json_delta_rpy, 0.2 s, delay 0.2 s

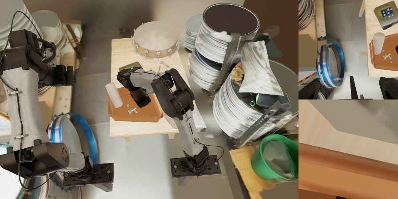R 329 -28 19, 10 -22 -97, -89 -46 1, 7. L 277 274 306, 47 -1 -88, 0 -100 2, 92. Camera -174 -29 833, 54 -3 -84, -7 -100 -1

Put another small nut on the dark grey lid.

{"right": {"position": {"x": 30.0, "y": 5.5, "z": 32.8}, "rotation": {"roll": -0.6, "pitch": -4.0, "yaw": 14.6}, "grip": 0.00}}
